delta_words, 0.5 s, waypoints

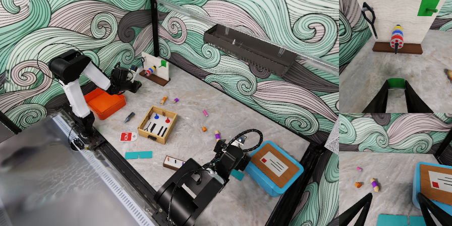R 277 707 395, 53 39 75, 81 4 -59, 95. L -194 758 859, 43 54 72, 86 0 -52, 34. Camera 821, 0 77 64, 100 0 0

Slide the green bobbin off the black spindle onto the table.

R right 0 L right 24 down 15 away 41 tipaway 3 ccw 3 tipright 2 close 6
